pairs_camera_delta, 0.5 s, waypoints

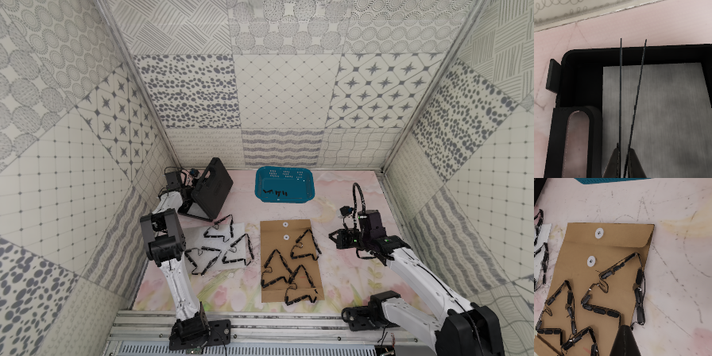R 253 227 840, -53 13 84, 85 8 52, 0. L -341 70 1060, 17 -2 99, 96 24 -16, 7. Camera 915, -1 -65 -76

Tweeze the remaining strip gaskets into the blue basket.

R: position x=+0 y=-1 z=+0 rotation rx=+0.2 ry=-0.1 rz=-0.2 | L: position x=+5 y=+36 z=+26 rotation rx=-4.9 ry=+0.7 rz=-0.7 grip=-1
